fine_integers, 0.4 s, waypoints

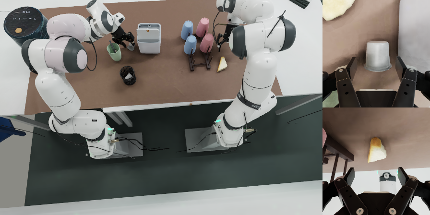R 411 -421 78, -69 16 -71, -23 -97 0, 87. L 545 185 36, -12 -41 -91, -17 -89 42, 66. Camera -221 28 1098, 29 -2 -96, -8 -100 -1
41127,-42096,7773,-28063,3189,11583,8711,54496,18502,3641,26971,-2731,-1057,6595

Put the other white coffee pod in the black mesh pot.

41129,-42079,7773,-28058,3194,11581,8760,55147,17628,2646,26809,-2658,-826,6615
